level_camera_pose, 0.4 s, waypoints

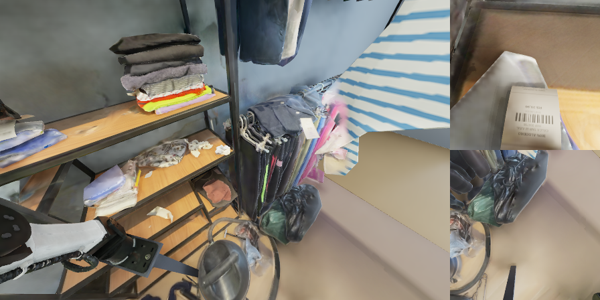R 517 169 170, 10 88 46, 98 -1 -21, 94. L -542 87 272, -49 61 62, 78 -1 63, 36. Camera 768, -7 67 74, 99 11 0
R629542292510588546598499479094 L364522318451561562578499563036

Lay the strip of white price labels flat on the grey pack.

L363519317448559562577500564035
